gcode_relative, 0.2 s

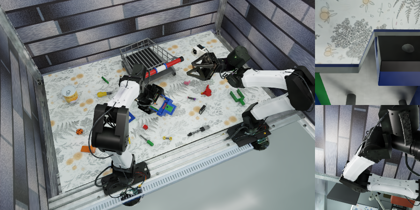R 199 -66 317, 5 98 18, 14 17 -98, 56. L 227 65 127, 2 -58 -81, 45 -72 53, 81. Camera -344 303 955, 55 -22 -81, -38 -92 0

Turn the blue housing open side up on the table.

T1 G91 G1 X0.3 Y0.0 Z-0.6 A0.0 B0.0 C0.0 S55.4
T2 G91 G1 X-9.1 Y-0.9 Z-19.4 A6.7 B3.5 C-0.2 S66.3
